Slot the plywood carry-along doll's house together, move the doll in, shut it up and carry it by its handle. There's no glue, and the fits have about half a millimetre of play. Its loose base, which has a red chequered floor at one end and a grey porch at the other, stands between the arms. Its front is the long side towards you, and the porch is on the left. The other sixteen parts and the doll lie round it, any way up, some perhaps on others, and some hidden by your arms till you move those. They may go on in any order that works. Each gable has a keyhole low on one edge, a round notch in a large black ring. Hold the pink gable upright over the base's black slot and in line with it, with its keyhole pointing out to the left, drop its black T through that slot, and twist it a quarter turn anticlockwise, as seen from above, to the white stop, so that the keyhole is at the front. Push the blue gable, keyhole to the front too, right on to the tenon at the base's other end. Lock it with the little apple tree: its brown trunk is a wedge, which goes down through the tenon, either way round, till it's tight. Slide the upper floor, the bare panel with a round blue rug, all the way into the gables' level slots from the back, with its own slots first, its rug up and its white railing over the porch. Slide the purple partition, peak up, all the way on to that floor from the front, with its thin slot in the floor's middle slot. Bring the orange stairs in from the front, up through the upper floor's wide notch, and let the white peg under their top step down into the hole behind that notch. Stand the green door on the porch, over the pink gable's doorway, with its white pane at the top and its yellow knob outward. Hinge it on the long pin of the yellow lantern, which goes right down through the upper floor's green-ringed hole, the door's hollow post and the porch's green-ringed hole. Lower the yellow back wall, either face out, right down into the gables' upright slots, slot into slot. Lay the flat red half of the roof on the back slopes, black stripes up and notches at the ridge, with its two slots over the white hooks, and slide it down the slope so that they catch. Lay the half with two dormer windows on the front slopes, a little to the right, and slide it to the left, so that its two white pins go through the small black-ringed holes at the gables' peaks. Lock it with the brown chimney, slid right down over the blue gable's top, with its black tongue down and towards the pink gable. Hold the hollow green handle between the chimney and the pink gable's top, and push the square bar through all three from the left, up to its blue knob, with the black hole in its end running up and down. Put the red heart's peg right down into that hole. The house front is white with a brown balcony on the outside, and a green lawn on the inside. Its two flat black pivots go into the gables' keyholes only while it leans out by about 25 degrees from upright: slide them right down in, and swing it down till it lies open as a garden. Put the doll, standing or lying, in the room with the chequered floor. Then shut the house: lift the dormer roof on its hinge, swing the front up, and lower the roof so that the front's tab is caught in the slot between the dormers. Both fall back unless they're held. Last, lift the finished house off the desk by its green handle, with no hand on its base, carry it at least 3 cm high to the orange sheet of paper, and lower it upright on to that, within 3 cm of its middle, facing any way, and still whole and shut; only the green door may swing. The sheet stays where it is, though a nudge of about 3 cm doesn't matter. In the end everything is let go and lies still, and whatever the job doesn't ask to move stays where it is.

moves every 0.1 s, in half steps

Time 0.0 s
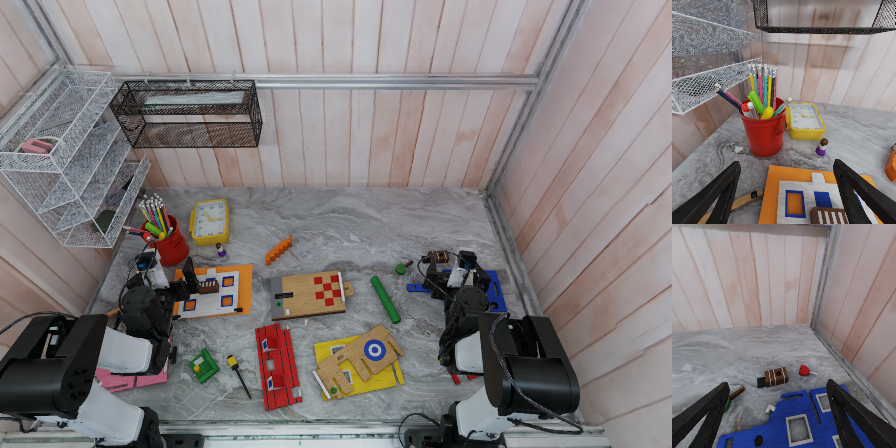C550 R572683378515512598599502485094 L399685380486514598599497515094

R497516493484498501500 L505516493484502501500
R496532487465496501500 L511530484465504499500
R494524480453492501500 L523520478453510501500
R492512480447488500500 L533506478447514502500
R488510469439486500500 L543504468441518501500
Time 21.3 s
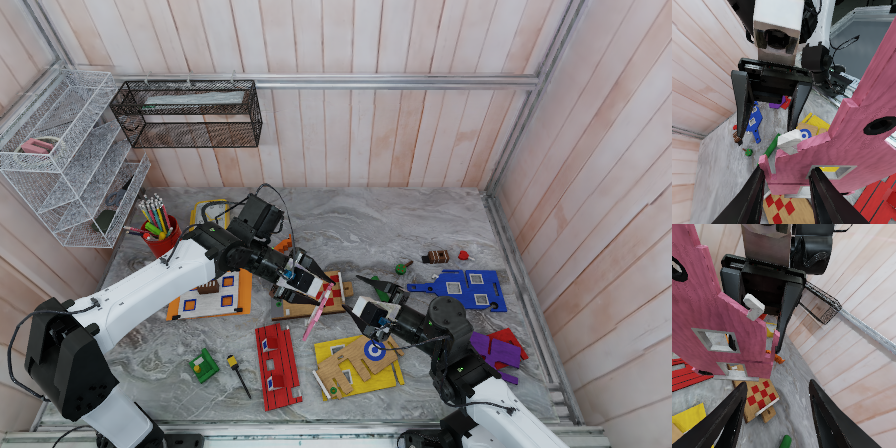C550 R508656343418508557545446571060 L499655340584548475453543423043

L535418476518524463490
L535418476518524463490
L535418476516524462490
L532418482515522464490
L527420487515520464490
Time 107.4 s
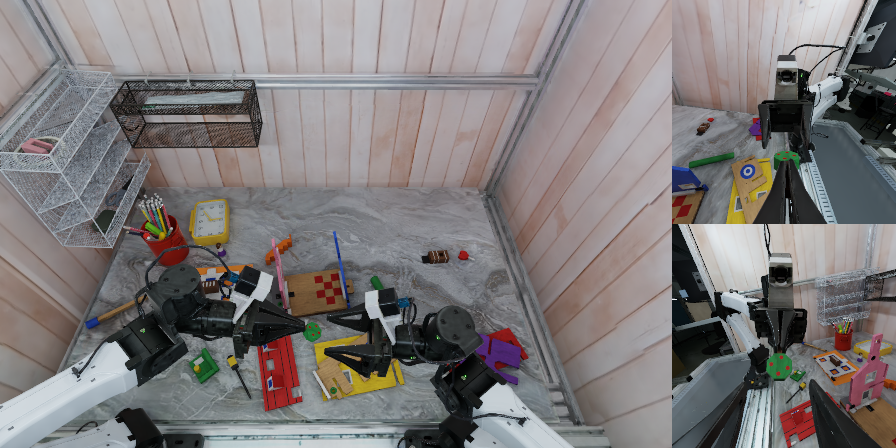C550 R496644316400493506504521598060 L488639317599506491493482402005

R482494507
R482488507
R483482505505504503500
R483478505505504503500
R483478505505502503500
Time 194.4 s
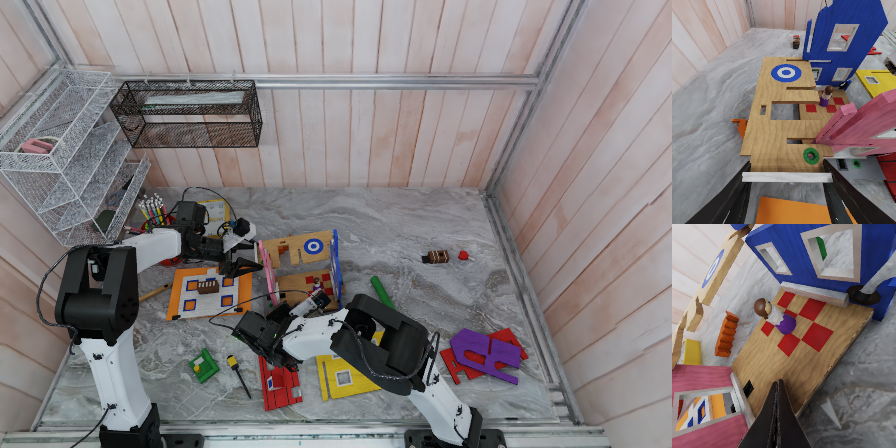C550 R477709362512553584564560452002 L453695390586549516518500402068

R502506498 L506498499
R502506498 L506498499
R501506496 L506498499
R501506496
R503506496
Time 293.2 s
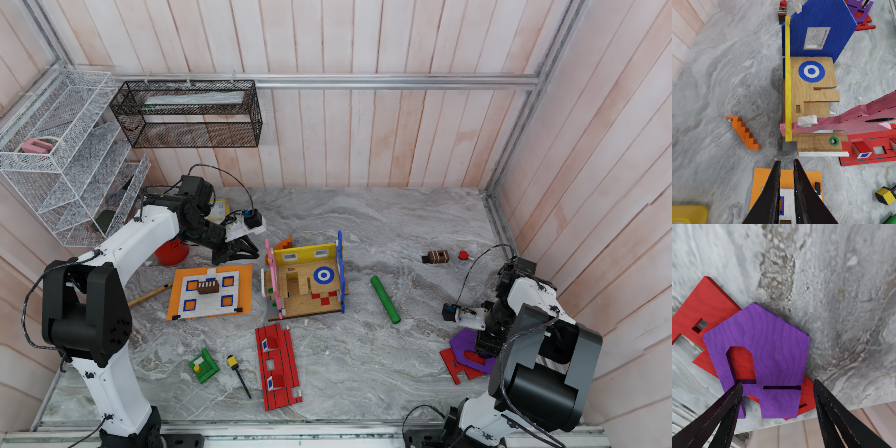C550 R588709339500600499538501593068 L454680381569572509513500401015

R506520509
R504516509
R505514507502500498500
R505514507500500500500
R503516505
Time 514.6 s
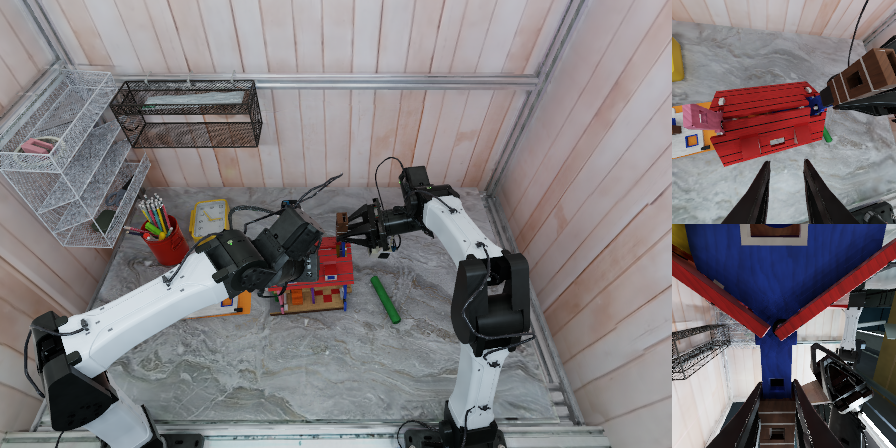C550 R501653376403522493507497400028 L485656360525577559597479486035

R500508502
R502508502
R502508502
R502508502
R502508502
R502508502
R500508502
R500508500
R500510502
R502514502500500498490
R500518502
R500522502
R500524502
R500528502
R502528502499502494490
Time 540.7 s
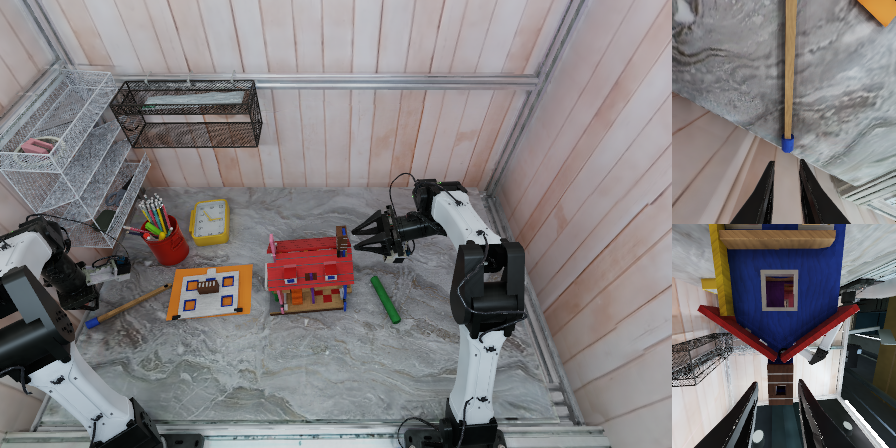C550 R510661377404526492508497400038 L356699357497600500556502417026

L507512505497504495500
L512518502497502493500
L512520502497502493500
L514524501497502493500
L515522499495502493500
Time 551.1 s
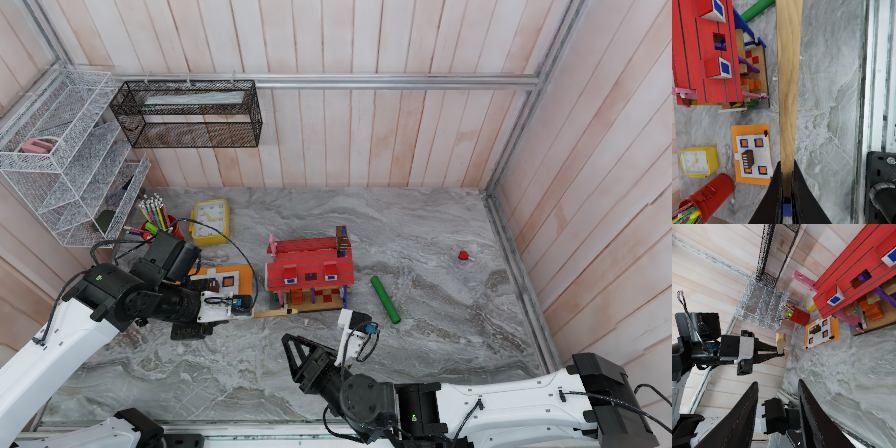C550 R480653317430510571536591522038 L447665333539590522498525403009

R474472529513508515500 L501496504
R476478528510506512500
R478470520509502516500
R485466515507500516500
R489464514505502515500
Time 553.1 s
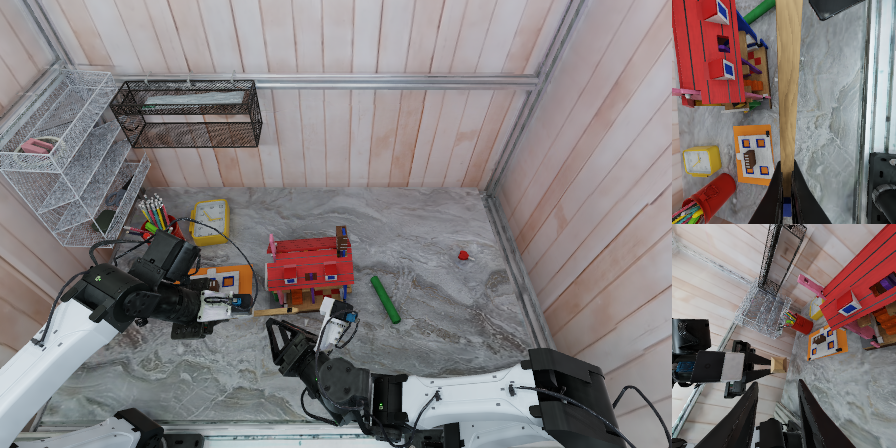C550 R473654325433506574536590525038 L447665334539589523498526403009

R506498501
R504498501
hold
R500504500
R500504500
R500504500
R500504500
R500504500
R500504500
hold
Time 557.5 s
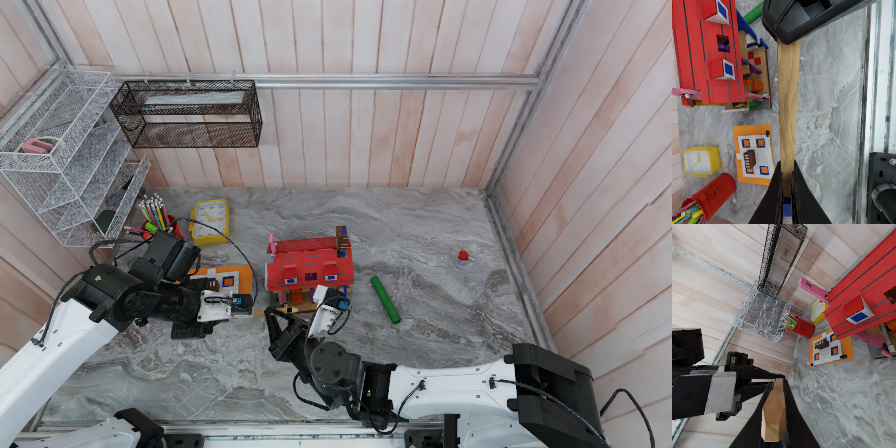C550 R470654331433505574535591524009 L447665334539589523499526403009

hold
L500500500500500500518
L500500500500500500517
L498500498500500502514
L497502493498502502500
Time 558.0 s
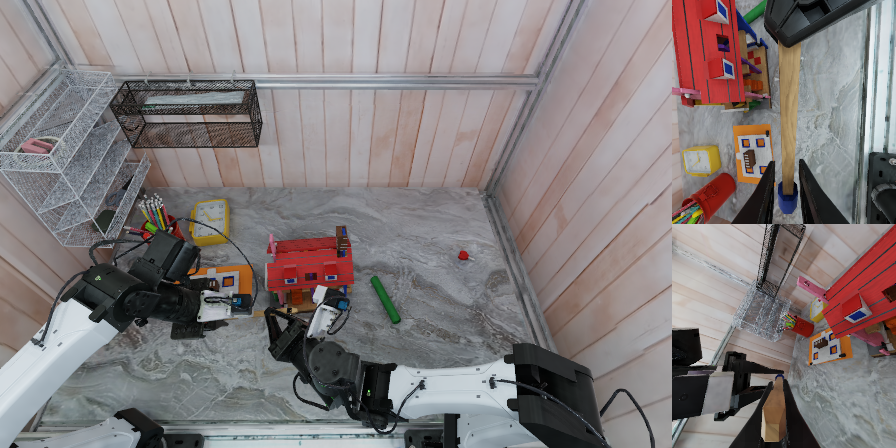C550 R470654331433506574535591523009 L447665334539589523499526403025

R504498503504502499492 L487486483493500503500
R505500505507504497492 L478470475491500502500
R509520516507508487492 L477454473487490495500
R513540527506512481492 L474452475480480488500
R519560536487514483492 L476470477471470482500
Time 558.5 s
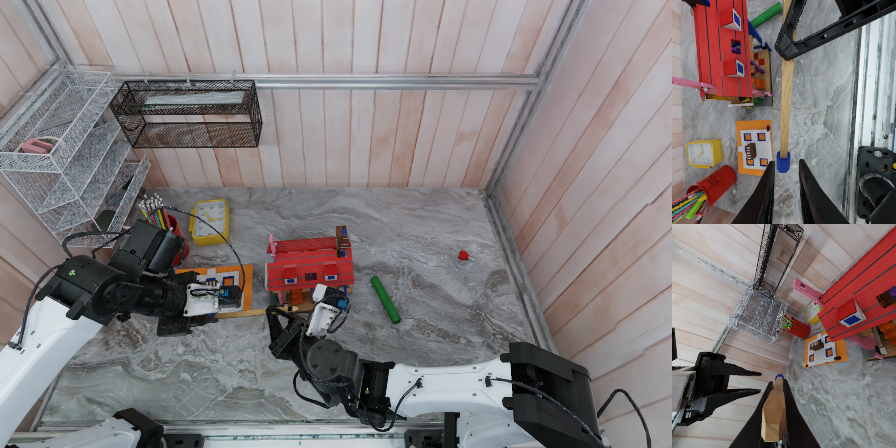C550 R470657333436509576539589523009 L444657332540589523504523403025

R522574541470512488492 L480484480465464479500
R522560533457510500492 L483500480462462476526
R517546520449506508492 L487504481462460476526
R511526504447504518492 L491502484462458474514
R515516497446506524492 L493504484463458472500
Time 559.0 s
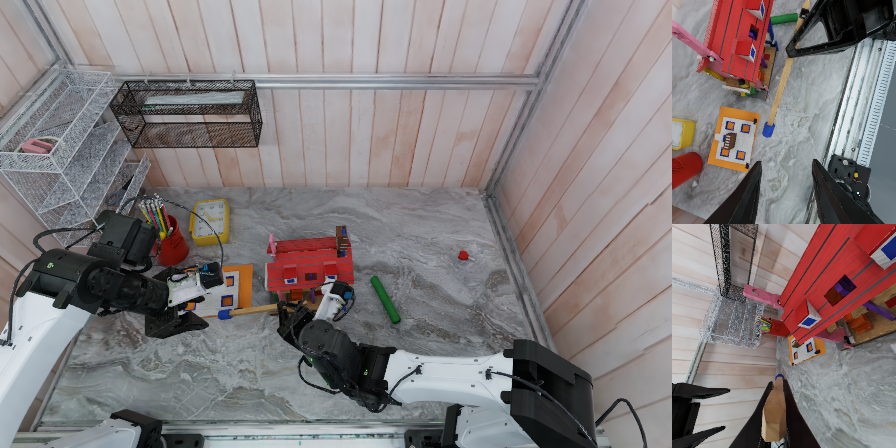C550 R474665339441526576540592500009 L440655331546587518527506404051

R520494492451508529492 L494506487463458472500
R522480490459508533492 L494506487461458472500
R520460480481504533492 L497510485461458472500
R516446471500502533492 L497512485459458471500
R510462469510498520492 L499512485459456469500
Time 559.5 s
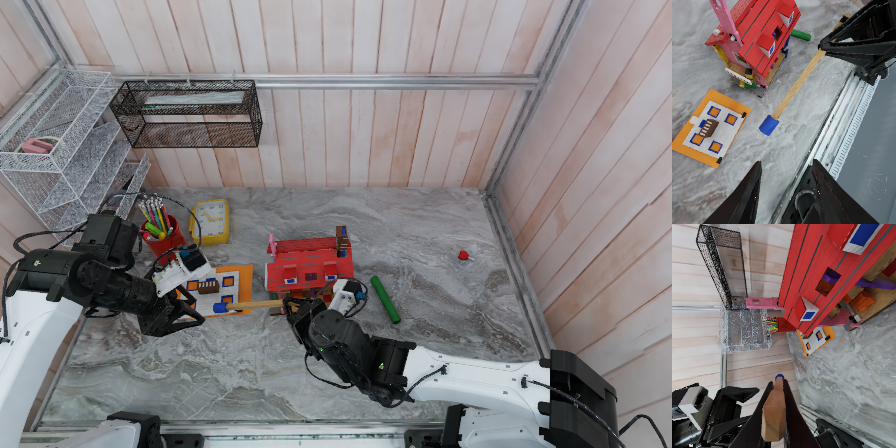C550 R477659338438529573521596480009 L437654331555582517551484415052

R508484471512498511492 L498510487459456469500
R507500485509500504492 L500510488461456470500
R507502493508502502492 L502508488461456470500
R509496498508504502492 L502506488461456470500
R509496498508504502492 L502504490463456468500
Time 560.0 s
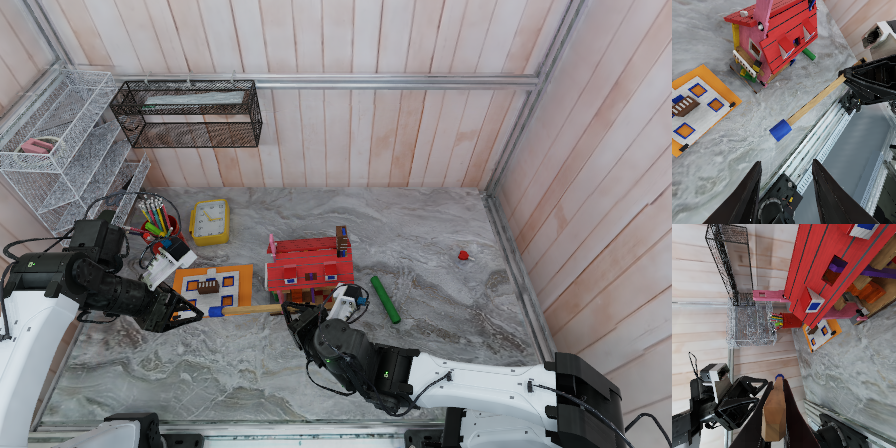C550 R476657335435524572517597483009 L436655332563575518568458440052

R509498498506504499492 L502502490463456468500
R509500498506502499492 L502502490463456468500
R509500498 L504502493463458468500
R506498499 L505504493463458468500
L505504495463458468500
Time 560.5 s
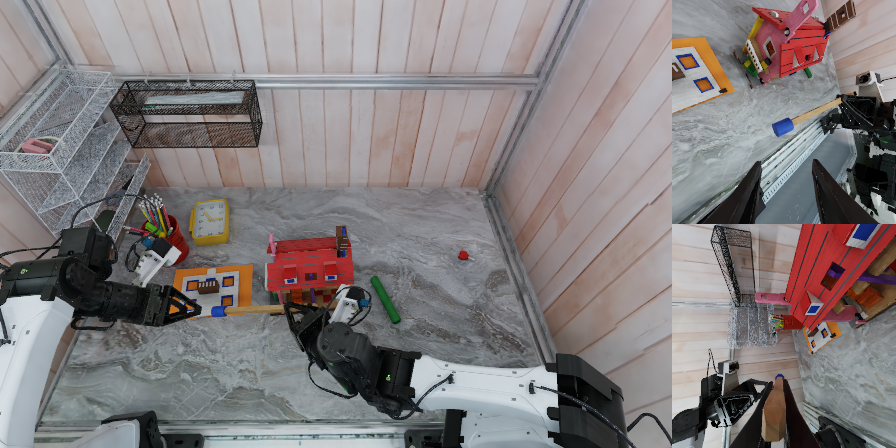C550 R478657335436522574517597485009 L435654332570568522571437469052

L505504497463458468500
L504502499463458468500
L504504499463458468500
L504504499461458468500
L504506499461458468500
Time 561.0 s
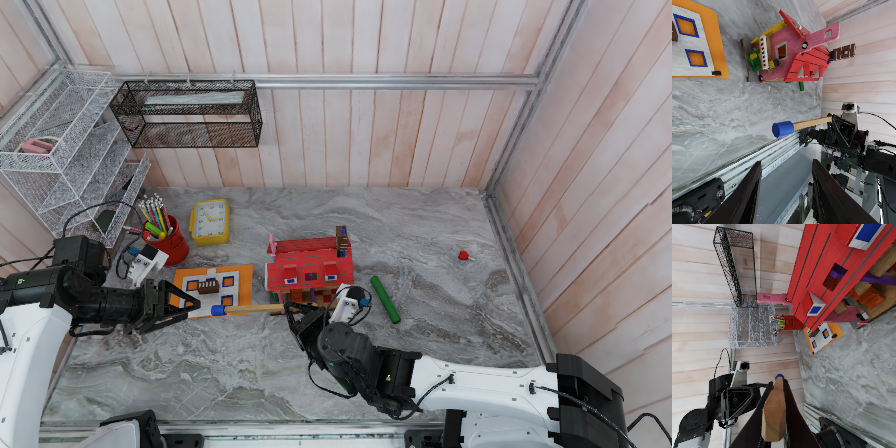C550 R478657335436522574517598486009 L435654332574562527565424498052

L504506499461460468500
L504508499460460468500
L506508499460460466500
L506508499460462466500
L506510499460462466500
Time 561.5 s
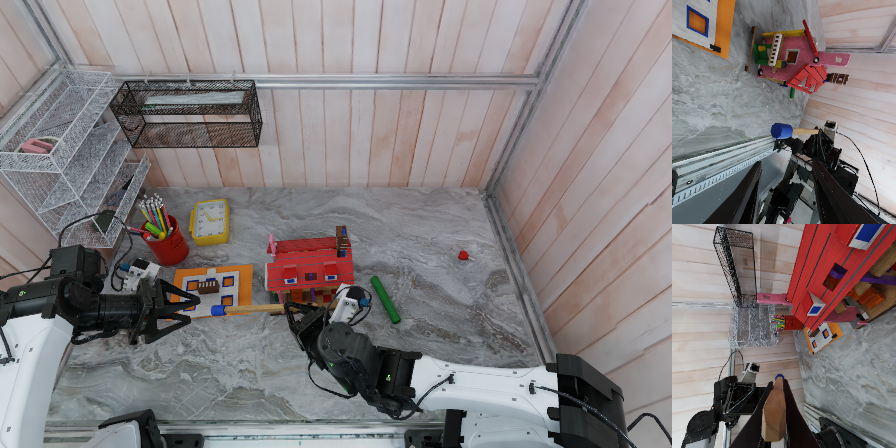C550 R478657335436522574517598486009 L435655332577555533546417532052

L506508499458462465500
L506510501458464465500
L506510501458464465500
L507512504458464465500
L509514504456466465500
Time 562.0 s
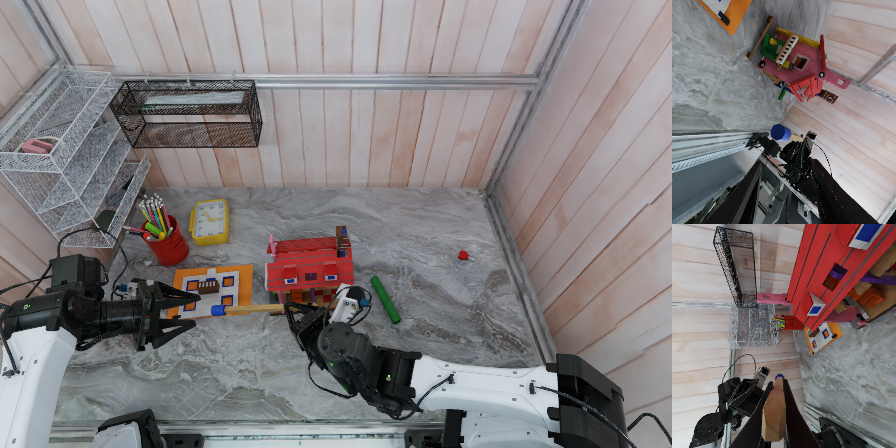C550 R478657335436522574517598486009 L436657333579549537522422558052

L511514506458466465500
L513516507458468465500
L515516509461472468500
L518514510467476471500
L515512509476484477500
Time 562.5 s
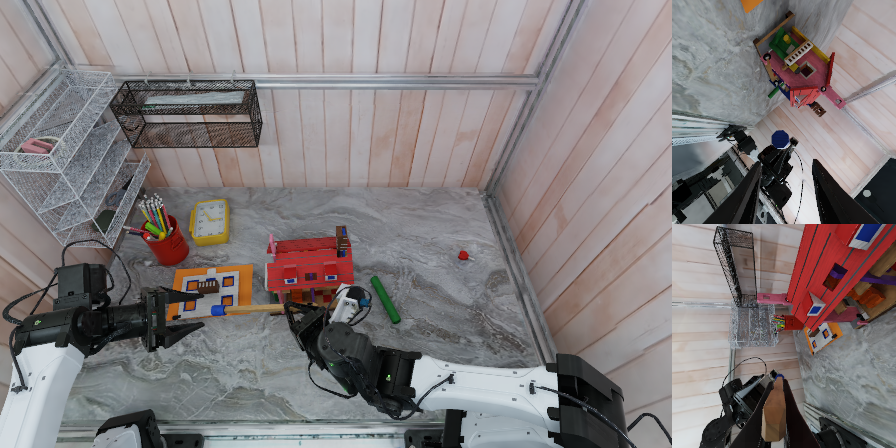C550 R478657335436522574517598486009 L438659334579545541498434575052

L513512505485490485500
L514512501490496490500
L517516495493500493500
L518518493493500493500
L513518494495498495500
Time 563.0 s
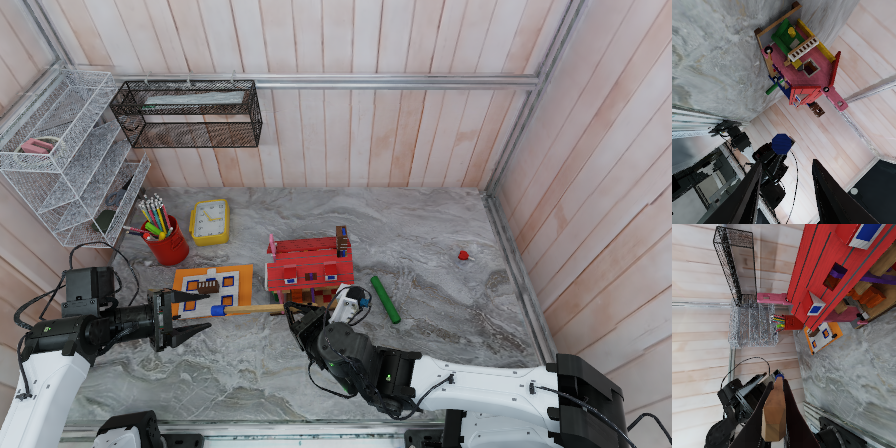C550 R477657335436522574517598486009 L441659334581542541494437578052

L507514495495498497500
L502512498
L500514500
L500514498
L500514498
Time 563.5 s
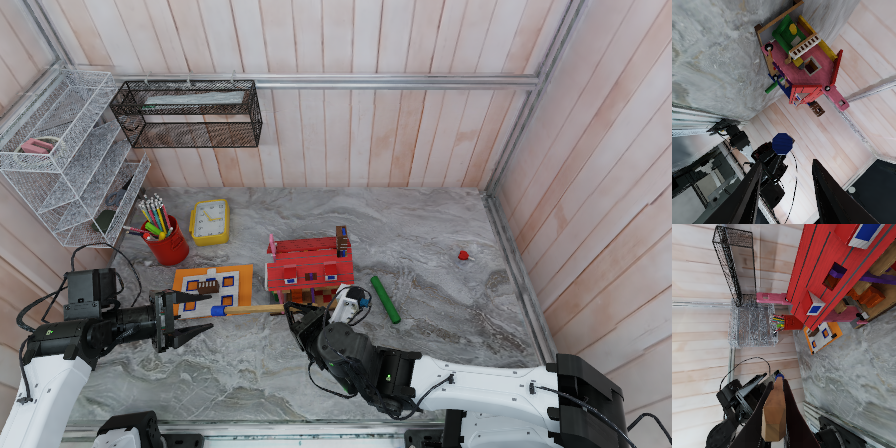C550 R477657335436522574517597486009 L442659334581541541493438578052

L500514498
L500510498
L500506500
hold
hold
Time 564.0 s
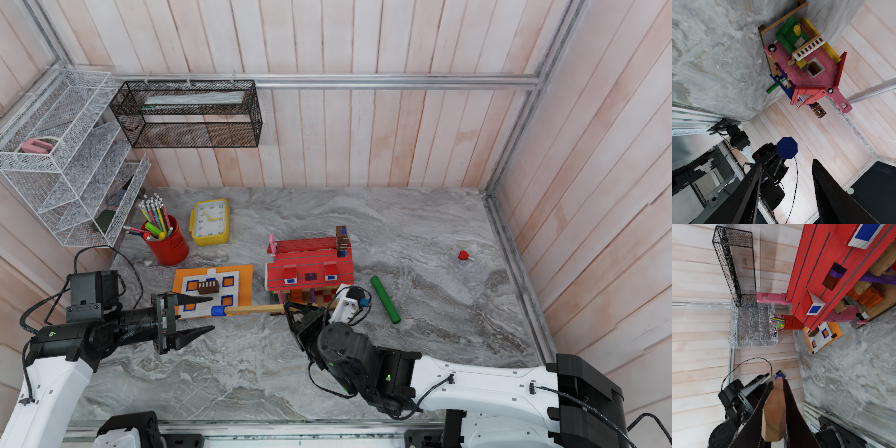C550 R477657335436522574517597486009 L442661334581542540492439579052

hold
hold
hold
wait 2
L503500507502500498500
L506500511
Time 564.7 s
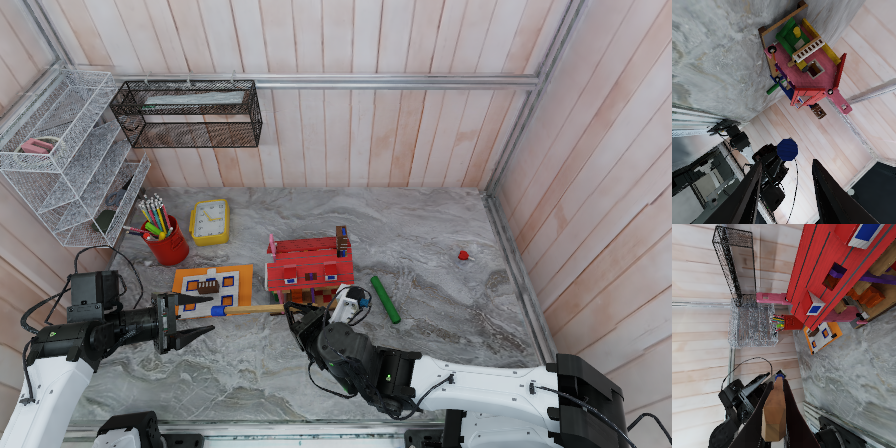C550 R477657335436522574517597486009 L442661334581542540492439579052

L509500514
L511500514502498498500
L511504514
L511504514
L511502516
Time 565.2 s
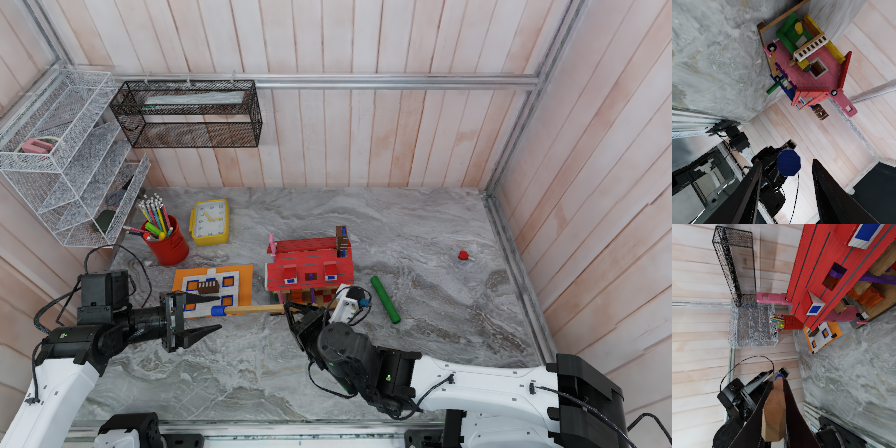C550 R477657335436522574517597486009 L445663335582542540493439579052

L511500516
L512502513
L513504509
L511504506502498500500
L505500507
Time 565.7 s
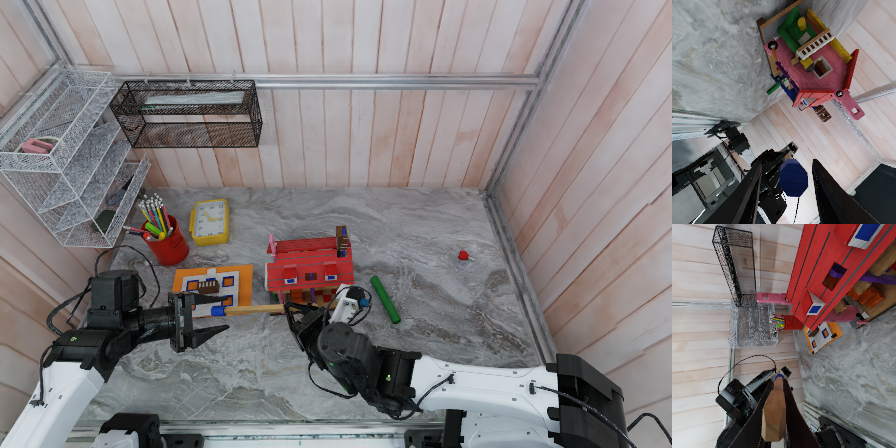C550 R477657335436522574517597486009 L448664336582542539493439579052

L500496510
L498496508
L499498506
L499498506
L499498504
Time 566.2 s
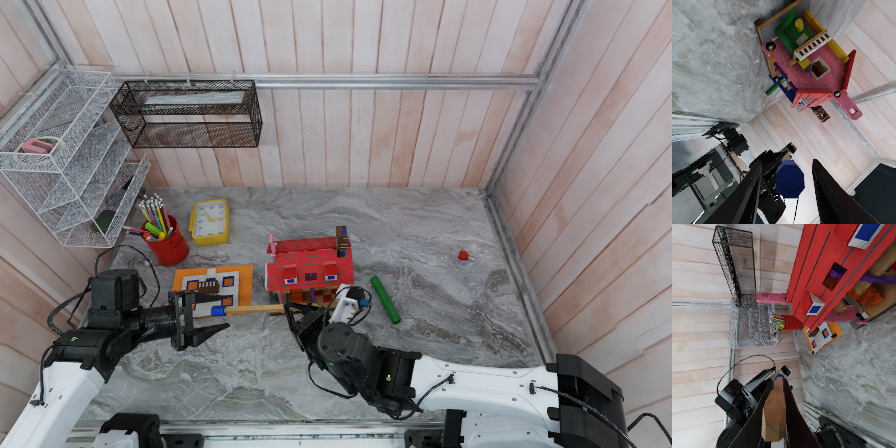C550 R477657335436522574517597486009 L448664336582542540492439579052

hold
hold
hold
L500500502500500500460
L500498502500500500460
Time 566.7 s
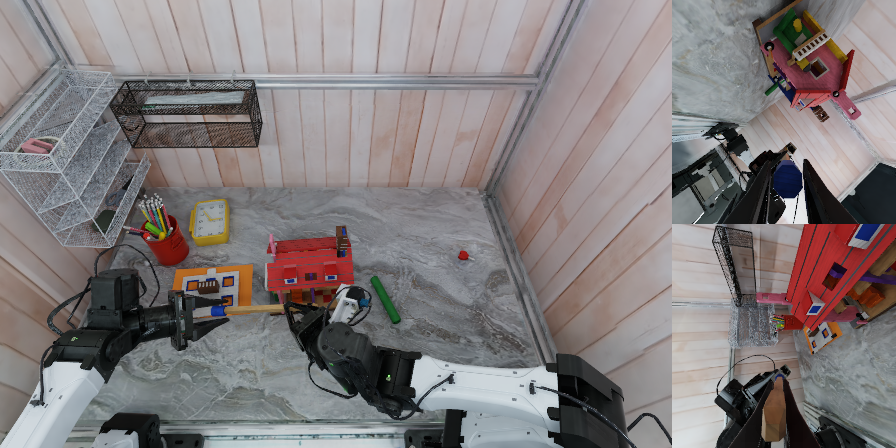C550 R477657335436522574517597486009 L448664336581541541492438578026

L500498500500500500476
L500498500500500500490
L500498500500500500490
L500498500500500500490
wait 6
R500500500500500500518
R500500500500500500518
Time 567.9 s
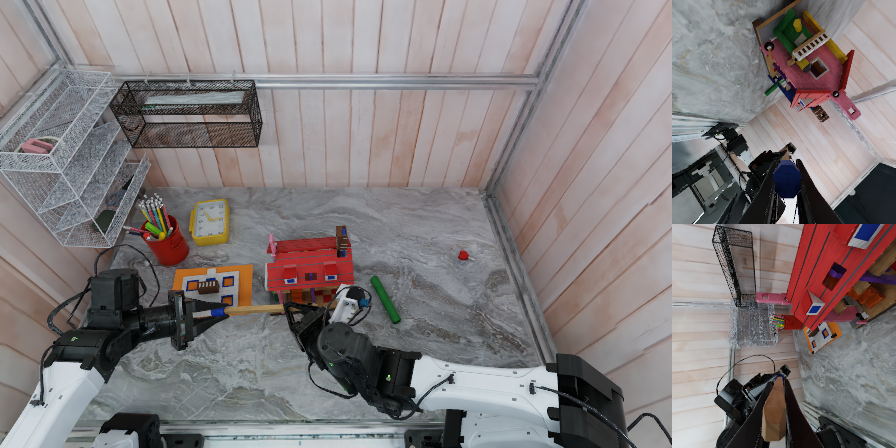C550 R477657335436522574517597486011 L448664337581541541492438578019

R502504500498502500515
R504506503498502498500
R519508487497504493500 L498498498502502500490
R534510472498504489500 L496498497504504503490
R547506456499498484500 L491500515509506508490
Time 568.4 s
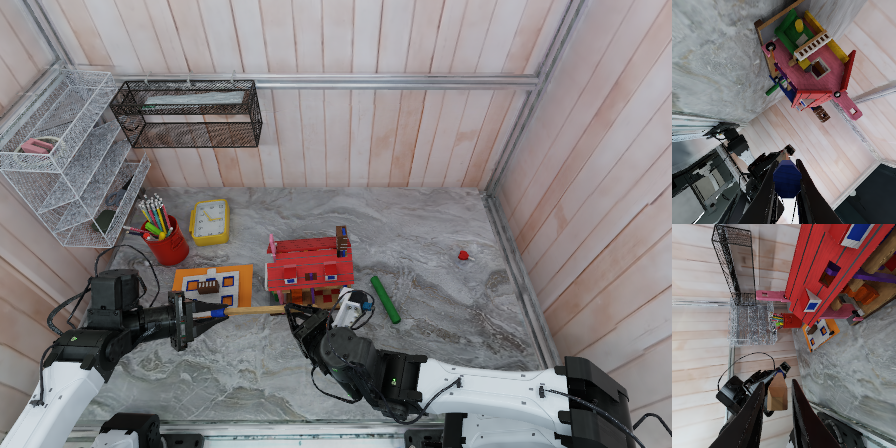C550 R479657332436523573518597485026 L448664336581542540492439579019

R555508450498492477500 L484500531514508513490
R557526470499484465500 L490518551515508515490
R555546490497476453500 L499536559515510517490
R556572505497470442512 L508542544510510512490
R559584510494464438512 L510534531508508510490
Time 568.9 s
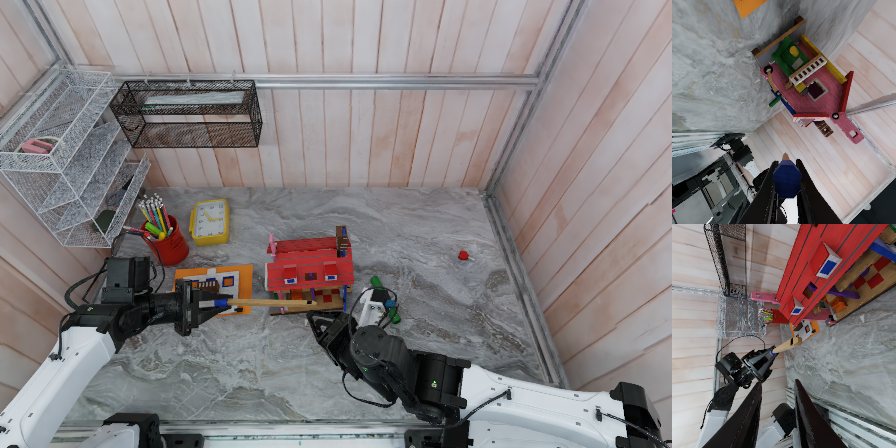C550 R491658329434534567534593486034 L447671345579548537501438579019

R561586502492460439507 L507514516509506506490
R562584496490456439500 L504508509509504504490
R556580493489456441500 L501504506508504502490
R555572492489456443500 L501504504506502501490
R549558498490456447500 L502504502
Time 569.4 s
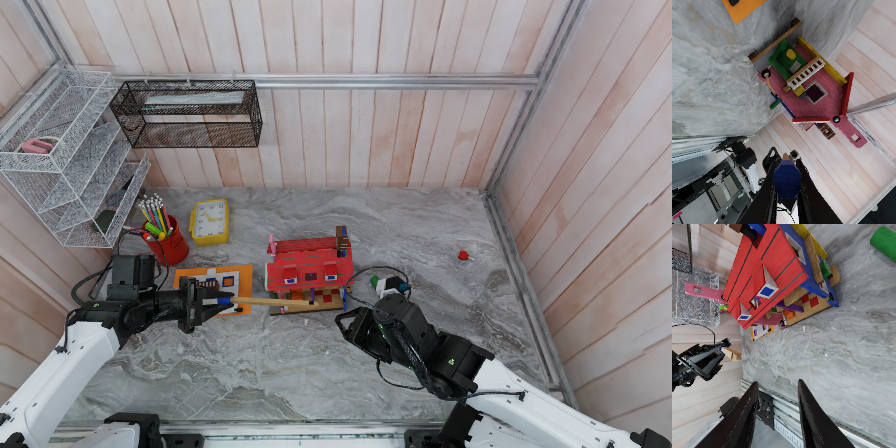C550 R505671332439558554563577488038 L447672346579549537503437577019

R546548505489458451500 L502504500
R544544513489456451500 L502504500
R544544517489456453500 L500506498
R545540521487456455500 L501508496
R546540525486456456500 L501508496
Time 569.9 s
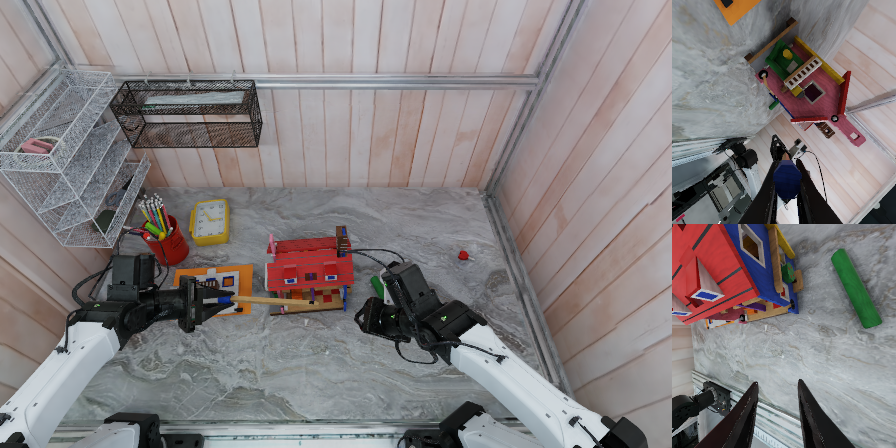C550 R516680338452579538584553495038 L447671347579548538503435576019

R547536532484454458500 L500506498
R548534538482454458500 L500502498
R548530546480456459500
R547528550478456459500
R548528556478458457500
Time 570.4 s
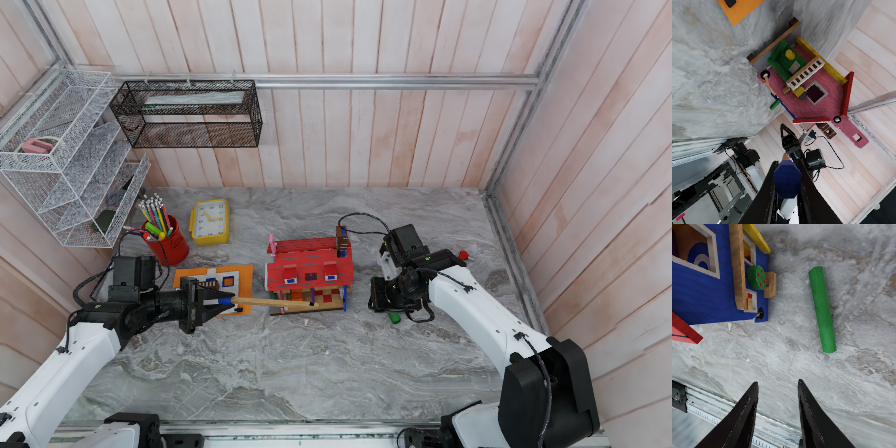C550 R525687351469594517595529512038 L448672346579548537503435576019

R548528558478460455500
R538522534482470466500
R534524535484474466500
R531526539484476466500
R524524542485480471500
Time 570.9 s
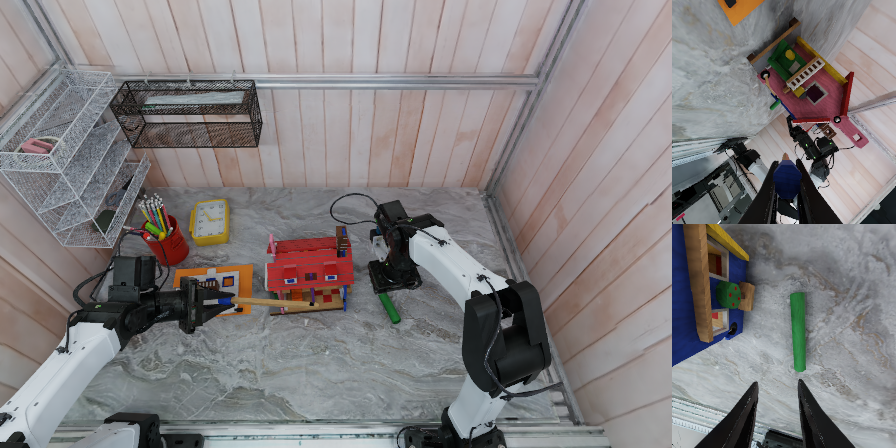C550 R529690364486599508596511527038 L448672346579548537504435576019

R522532535487482475500
R520532522488486479500
R517532520487488483500
R515532517489490486500
R514528513490492488500
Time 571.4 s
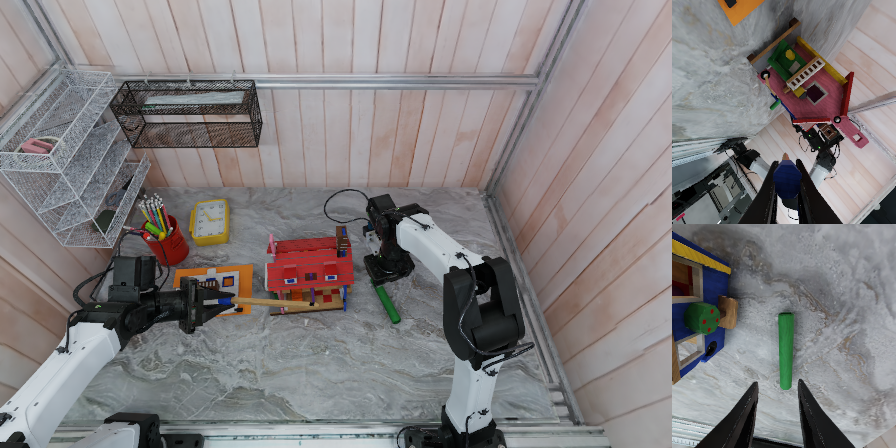C550 R530695370494600505594504534038 L448672346579548537504435576019

R513524505490494490500
R510524502491496492500
R508526500491498494500
R508528500491500494500
R508532500489500494500
